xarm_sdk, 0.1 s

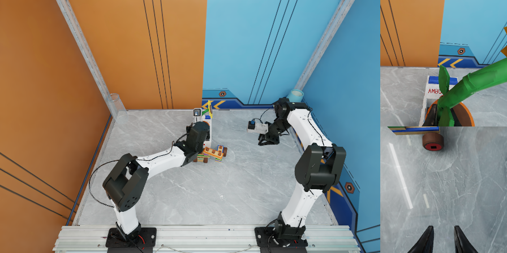R 375 -278 158, 9 31 -95, 97 -25 1, 27. L 440 17 228, 96 -12 -25, -10 -99 11, 12. Camera -135 58 871, 65 1 -76, 0 -100 -1
right.set_servo_cartesian([375.4, -277.9, 157.9, 179.5, -18.9, 75.9])
right.set_gripper_position(241)
left.set_servo_cartesian([440.0, 16.6, 228.5, 156.8, -74.3, 16.7])
left.set_gripper_position(112)

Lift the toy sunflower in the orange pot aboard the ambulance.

right.set_servo_cartesian([375.4, -278.0, 157.8, 179.6, -18.9, 75.8])
right.set_gripper_position(248)
left.set_servo_cartesian([442.0, 17.4, 225.6, 153.1, -74.7, 20.3])
left.set_gripper_position(0)
